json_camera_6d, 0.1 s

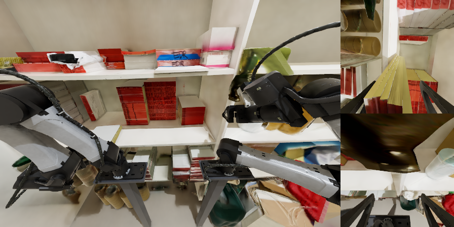R 283 5 415, 0 5 100, 100 -4 0, 93. L -468 190 507, -33 -36 87, -8 -91 -41, 84. Camera 443, -2 -86 -50
{"right": {"position": [0.283, 0.005, 0.415], "rotation": [-0.038, -0.998, 0.051, 0.999, -0.038, 0.004], "gripper": 0.093}, "left": {"position": [-0.468, 0.190, 0.507], "rotation": [-0.940, 0.202, -0.276, -0.076, -0.910, -0.407], "gripper": 0.084}}

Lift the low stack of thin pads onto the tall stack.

{"right": {"position": [0.283, 0.005, 0.415], "rotation": [-0.038, -0.998, 0.051, 0.999, -0.038, 0.004], "gripper": 0.093}, "left": {"position": [-0.450, 0.189, 0.520], "rotation": [-0.954, 0.185, -0.234, -0.073, -0.905, -0.419], "gripper": 0.085}}
